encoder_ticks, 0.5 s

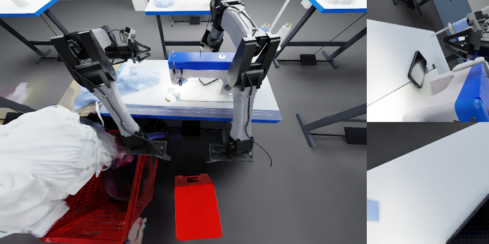R joints 13 134 135 -59 1 34, 562 -90 172, 51 11 -85, -29 -91 -30, 52. L joints 22 124 106 -57 77 16, 478 240 211, 41 -88 -23, -37 -40 84, 42. Camera -84 -2 561, 40 6 -91, 7 -100 -3
2196,3573,3587,1377,2054,2435,52,2299,3462,3259,1400,2920,2228,42

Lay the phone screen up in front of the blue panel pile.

2203,3675,3640,1347,2052,2522,52,2299,3462,3259,1400,2920,2228,42
